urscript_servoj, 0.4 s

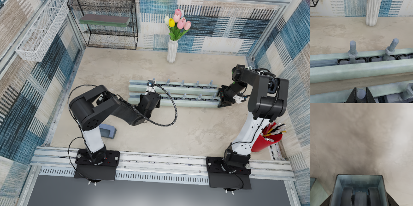R joints -7 112 73 -53 -15 82, 344 -304 25, -1 26 -96, -100 -1 0, 55. L joints -49 99 33 39 -36 -20, 340 64 89, 91 -16 -39, -15 -99 6, 11. Camera -191 41 877, 51 1 -86, 6 -100 2
servoj([-0.1303, 1.9548, 1.2791, -0.9180, -0.2670, 1.4249]) # right
rq_move(101) # right
servoj([-0.8532, 1.7298, 0.5764, 0.6816, -0.6207, -0.3448]) # left
rq_move(225) # left

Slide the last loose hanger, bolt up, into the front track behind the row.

servoj([-0.1239, 1.9615, 1.2750, -0.9071, -0.2489, 1.4395]) # right
rq_move(130) # right
servoj([-0.8522, 1.7599, 0.5904, 0.7193, -0.6311, -0.3468]) # left
rq_move(255) # left
